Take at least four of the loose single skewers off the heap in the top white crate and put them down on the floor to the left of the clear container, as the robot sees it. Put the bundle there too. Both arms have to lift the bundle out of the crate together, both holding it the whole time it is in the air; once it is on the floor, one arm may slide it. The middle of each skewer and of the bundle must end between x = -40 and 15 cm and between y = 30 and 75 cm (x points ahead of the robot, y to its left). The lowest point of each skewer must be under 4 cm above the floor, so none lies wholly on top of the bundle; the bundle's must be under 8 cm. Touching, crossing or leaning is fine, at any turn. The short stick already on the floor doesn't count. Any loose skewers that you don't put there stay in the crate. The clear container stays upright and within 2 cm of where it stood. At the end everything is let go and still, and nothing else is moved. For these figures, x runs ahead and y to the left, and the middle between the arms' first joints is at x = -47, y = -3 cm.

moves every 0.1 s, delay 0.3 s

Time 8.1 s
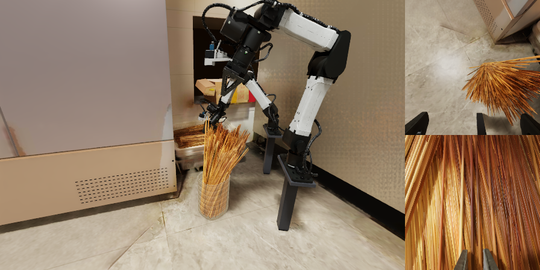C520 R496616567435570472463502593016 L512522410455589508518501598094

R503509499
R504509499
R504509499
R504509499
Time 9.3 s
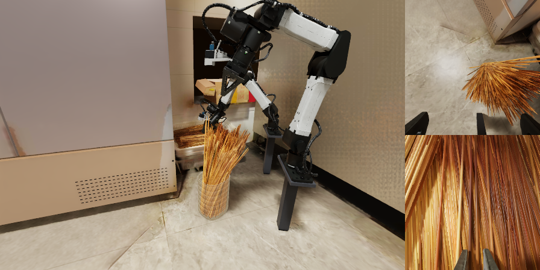C520 R495616567433569472462501593016 L512522410455589508518501598094

R505509500501501497500
R506509500501501496500
R506509500501501496500
R506509500501501496500
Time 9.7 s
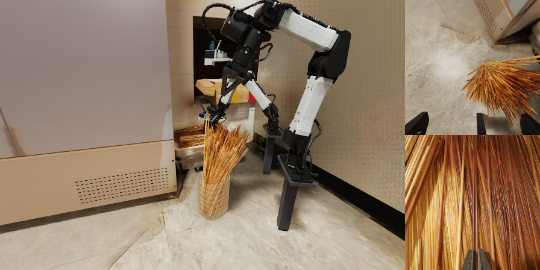C520 R495616567433568472462501592005 L512522410455589508518501598094

R506509499501501496506
R506509499501501496500
R506498499504501497500
R507488498506501498500
R510474496510502499500
R512459494513502501500
R511448490515501503500
R506440489516500507500
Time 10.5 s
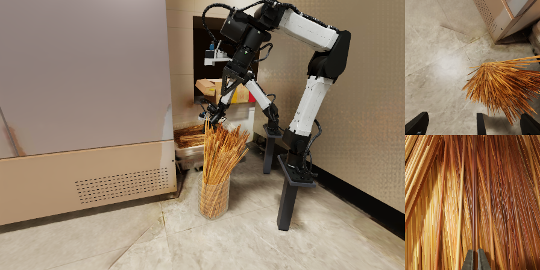C520 R497616567433569473462499593005 L512522410455589508518501598094

R504445488515500508500
R505454489513500507500
R501466495510500507500
R497473500508500506500
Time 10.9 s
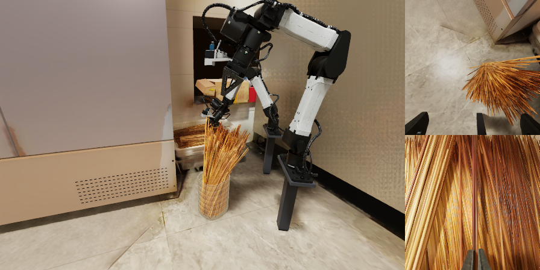C520 R502605562433572481463489592005 L512522410455589508518501598094

R494477503507501506500
R493477502506500506500
R493476502505500507500
R492476501505500507500
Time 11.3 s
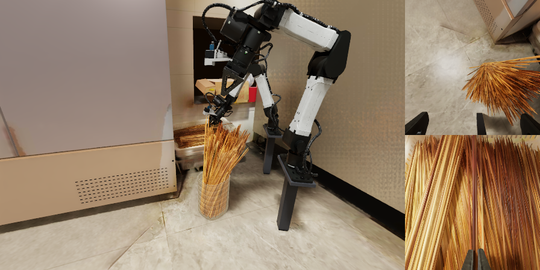C520 R504602560433573485463485592005 L512522410455589508518501598094

R492476501505500507500
R493476501505500507500
R493476501505500506500
R493476501505500506500
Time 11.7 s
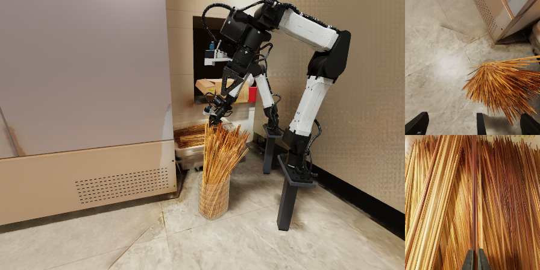C520 R504602561433573485463485592005 L512522410455589508518501598094

R492476501505500506500
R492476501504499506500
R492475500504499507500
R492475500504499507500
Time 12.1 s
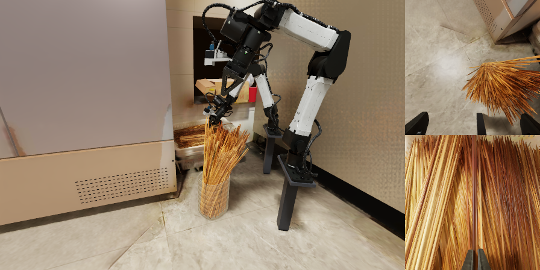C520 R504603561433573486463484592005 L512522410455589508518501598094

R492475501504499507500
R492475501504499507500
R492475500504499507500
R492475500504499507500
R492475500504499507500
R492475501504499507500
R492475501504499507500
R493477500504499506500
R494480500503499505500
R494481499503499505500
R494481500503500505500
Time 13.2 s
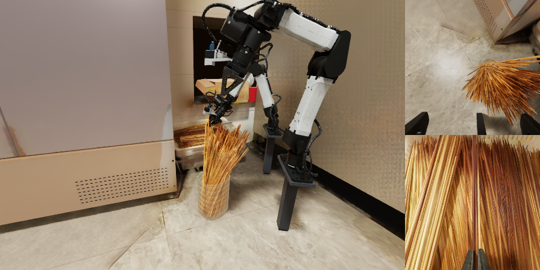C520 R504601561432572486463483592005 L512522410455589508518501598094

R506482491503496503500
R519483482503493501500
R529484474503490498500
R523486477502491498500
R525491474501489497500
R528496469500487495500
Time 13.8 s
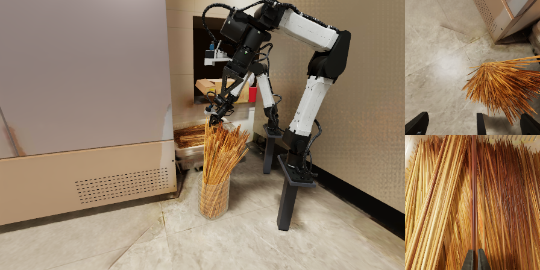C520 R509600558434573485460482590005 L512522410455589508518501598094

R535498462500486494500
R527495469499488496500
R526496468500488496500
R526499466500487495500
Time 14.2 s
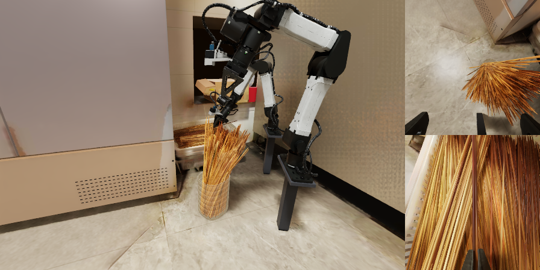C520 R517601551440577481450483585005 L512522410455589508518501598094

R532502459500484493500
R525500469499488495500
R525502471500488494500
R525505468501487493500
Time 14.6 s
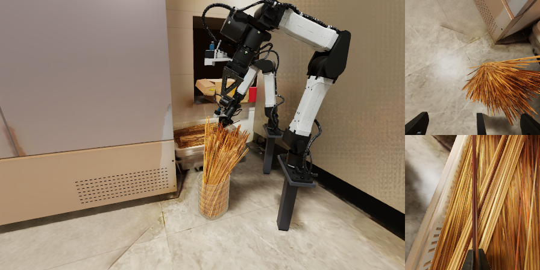C520 R524602542447581474439485578005 L512522410455589508518501598094

R528508462502485492500
R530511461502485491500
R529513464503485491500
R526512467504486492500
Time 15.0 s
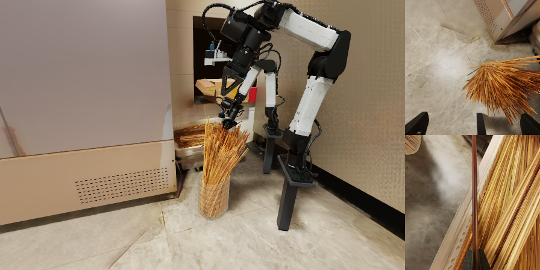C520 R531605532456584468428489569005 L512522410455589508518501598094

R524515466504486492500
R523518466504486491500
R521519469504487491500
R520522469504488491500
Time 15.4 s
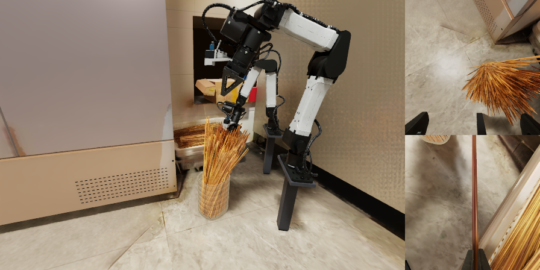C520 R537609520468588464417493555005 L512522410455589508518501598094

R518523469505489492500
R516521471504491493500
R515521471504493494500
R514521471503494496500
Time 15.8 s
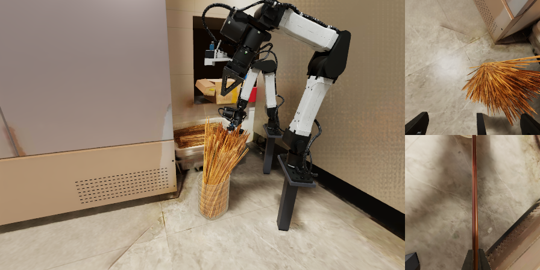C520 R543616509483591462408499539005 L512522410455589508518501598094

R513521471502495496500
R513521470501496497500
R511521469500498498500
R509520468500498499500
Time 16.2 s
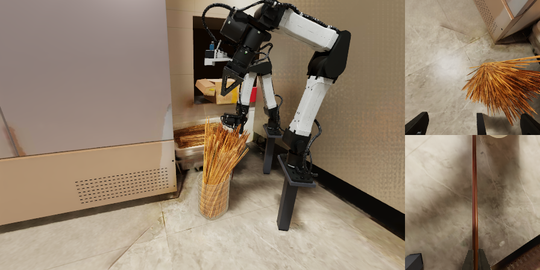C520 R548623498493593463404503527005 L512522410455589508518501598094

R508520467499500500500
R506520466497501501500
R501515471497503502500
R500515469495504503500
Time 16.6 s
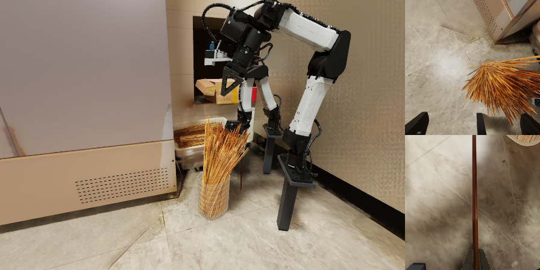C520 R553631487499593463402507519005 L512522410455589508518501598094

R497514465494505504500
R499516462492505505500
R497515461491506505500
R494513462490508506500
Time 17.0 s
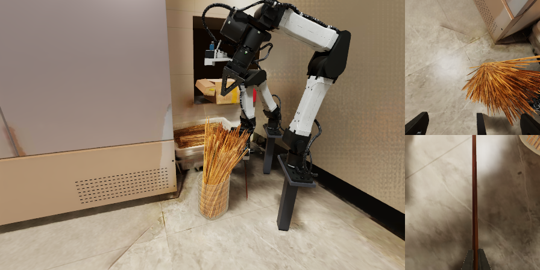C520 R558637479500592460402507517005 L512522410455589508518501598094

R491511462489509507500
R491510463489509508500
R491509463488510508500
R491509460487510509500
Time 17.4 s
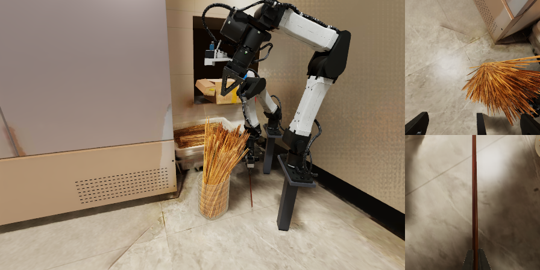C520 R561644469498589455402507518005 L512522410455589508518501598094

R490509457486511509500
R490508452486511510500
R489507449486511510500
R488506449485511509500
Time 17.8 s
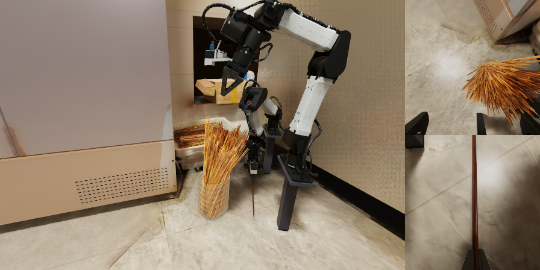C520 R564651460492585448402504522005 L512522410455589508518501598094

R487504449486510508500
R487504451488510507500
R488503451489509506500
R489500465492508505500
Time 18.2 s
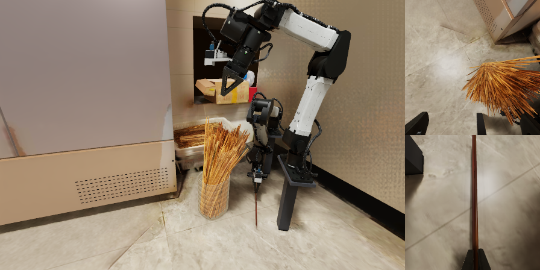C520 R564657445484578440403500525005 L512522410455589508518501598094

R489500468494507503500
R488501466495506503500
R489503460495504502500
R491504459497502501500
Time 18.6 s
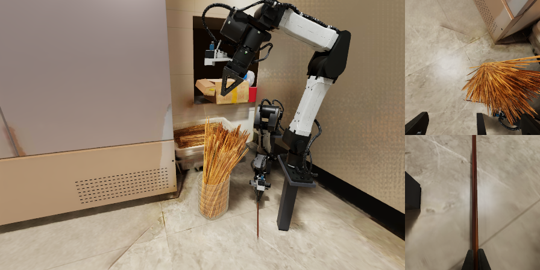C520 R563659433479572434404497528005 L512522410455589508518501598094

R492507463
R492508468502501499500
R491507467503500498500
R491507467504499497500
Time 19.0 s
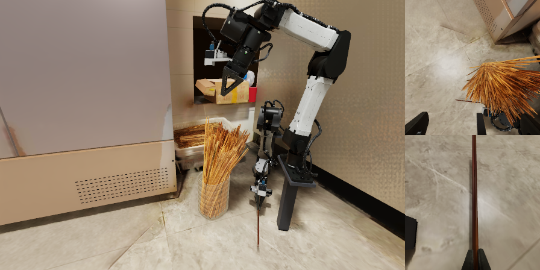C520 R559658418477566429404496528005 L512522410455589508518501598094

R493507474504499497500
R494508473505498497500
R495510472506496496500
R498510478505496496500
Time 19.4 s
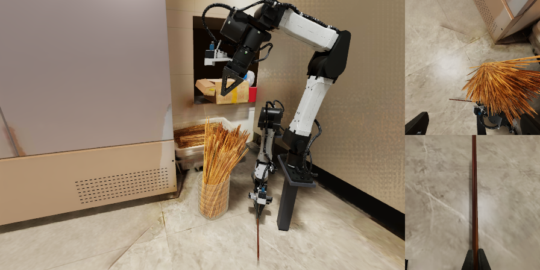C520 R554658405477565428404496528005 L512522410455589508518501598094

R499509477504495496500
R499512477505495496500
R498514472504494496500
R497513471504494496500
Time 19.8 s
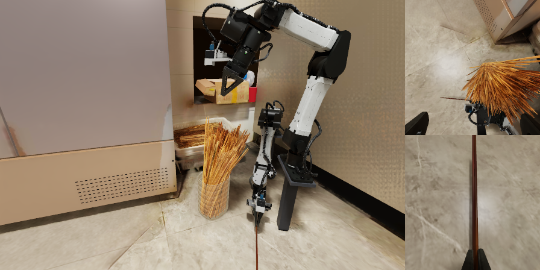C520 R551658396479567429403497526005 L512522410455589508518501598094

R498515475504494496500
R499518479504495497500
R502517489505496497500
R504518493504497497500
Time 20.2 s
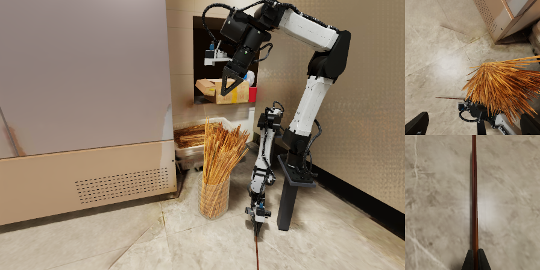C520 R548661385483568429402498522005 L512522410455589508518501598094

R504516493504497497500
R502513489502497498500
R503508492501497498500
R503507494501498498500
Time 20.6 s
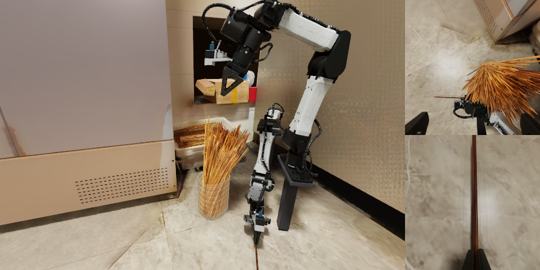C520 R547666382485571431402499520005 L512522410455589508518501598094

R504508495
R503509493
R503509494
R503510495
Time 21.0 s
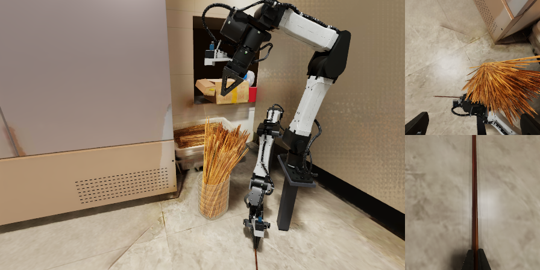C520 R546668380486571431402499519005 L512522410455589508518501598094

R505510497501498498500
R506508499501498498500
R506507501502498498500
R506507502502498498500
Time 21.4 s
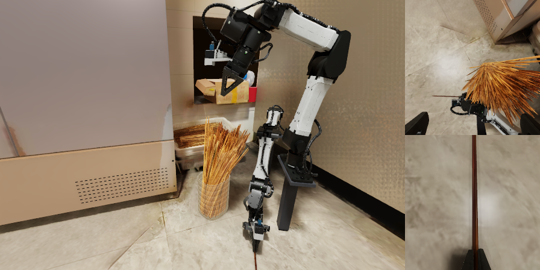C520 R545670378485570430402499519005 L512522410455589508518501598094

R506507502502498498500
R507507502502498498500
R507507502502498498500
R507507502502498498500
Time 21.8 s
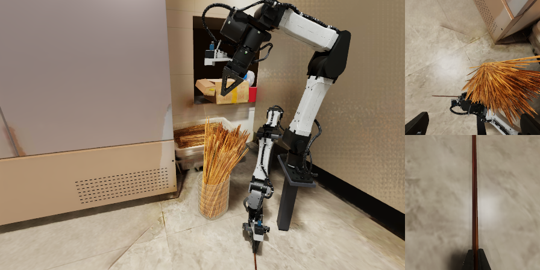C520 R545670377486570430402499519005 L512522410455589508518501598094

R507507502502498498500
R506507502502498498500
R506507503502498498500
R506507503
R506507504
R506507504
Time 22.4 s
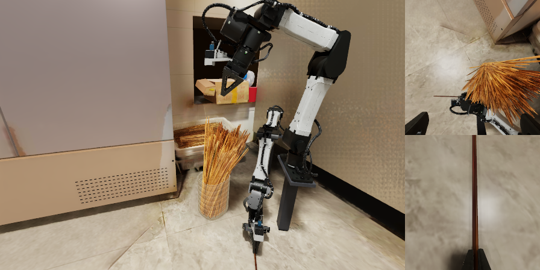C520 R545670377486570430402499518005 L512522410455589508518501598094

R505507504
R506507504
R505507504
R505507504
R505507504
R505507504
R505507504
R505507504
R505507504
R504507504
R504507504
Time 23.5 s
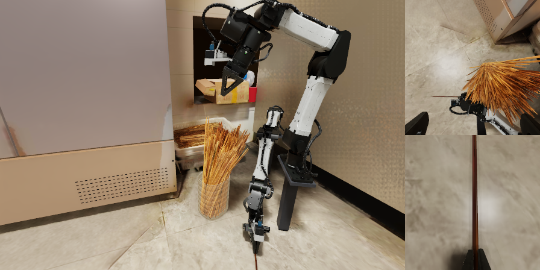C520 R546670377487570430402499518005 L512522410455589508518501598094

R504501503502500499540
R503496502502501499540
R504490503502501499524
R504485504
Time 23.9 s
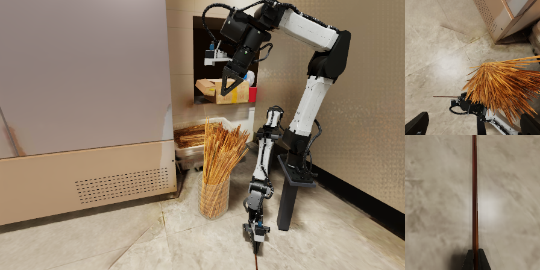C520 R546670377487570430402500517021 L512522410455589508518501598094

R505480508501502499500
R504474509500503500500
R503471511498504501500
R500467511496506502500
